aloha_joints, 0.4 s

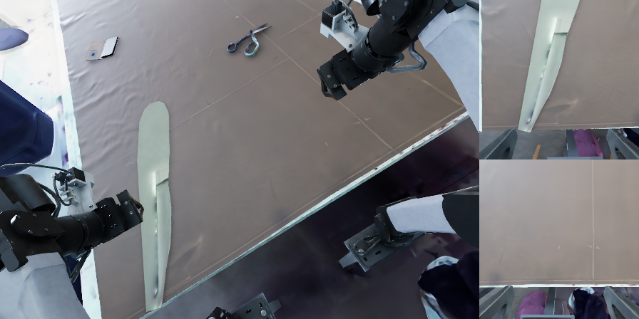R joints -13 77 99 -85 -5 -12, 274 -274 312, 46 -1 -89, 1 -100 1, 92. L joints 14 77 95 -82 7 13, 279 280 290, 43 -1 -90, -2 -100 0, 92. Camera 0 11 705, 52 -2 -85, -45 -86 -25
[0.236, 1.347, 1.653, -1.430, 0.127, 0.232, 1.00, -0.219, 1.344, 1.733, -1.482, -0.082, -0.208, 1.00]

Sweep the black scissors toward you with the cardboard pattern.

[0.364, 1.439, 1.408, -1.256, 0.021, 0.539, 1.00, -0.219, 1.344, 1.733, -1.482, -0.082, -0.208, 1.00]
